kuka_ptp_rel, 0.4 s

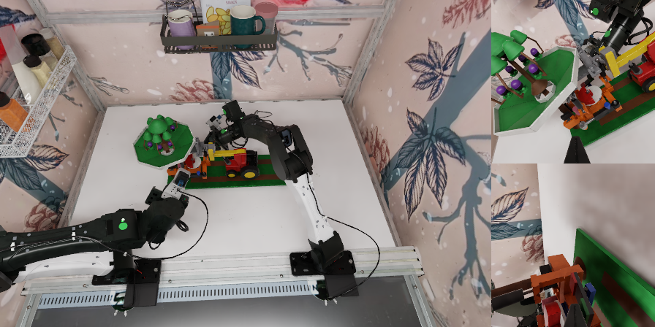R joints 29 142 111 -25 -56 38, 429 89 79, -13 88 -45, 8 -44 -89, 0. L joints -73 47 29 -19 -61 -3, 204 138 213, 95 -11 -29, -25 -84 -48, 0. Camera -193 -48 893, 55 -3 -83, -4 -100 0

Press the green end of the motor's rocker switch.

R: PTP_REL {A1 0.01, A2 -0.11, A3 -0.08, A4 -0.05, A5 -0.05, A6 0.02}
R: GRIP(0.3)
